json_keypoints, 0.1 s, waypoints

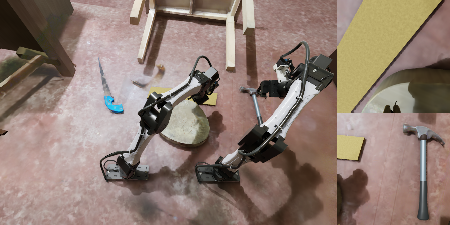R 281 -391 310, 49 1 -87, 1 -100 -1, 92. L 371 -123 104, 28 -10 -96, -83 -53 -18, 1. Camera -162 40 915, 48 -1 -88, 2 -100 2
{"right": {"points": [222.8, -392.6, 414.8, 280.5, -335.3, 310.2, 281.8, -447.1, 309.5]}, "left": {"points": [338.1, -111.6, 219.1, 362.3, -129.0, 102.4, 380.0, -117.8, 106.3]}}

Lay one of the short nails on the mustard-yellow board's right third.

{"right": {"points": [222.8, -392.6, 414.9, 280.6, -335.4, 310.4, 281.9, -447.2, 309.7]}, "left": {"points": [369.8, -130.5, 195.4, 406.1, -147.0, 81.7, 418.0, -131.3, 85.1]}}
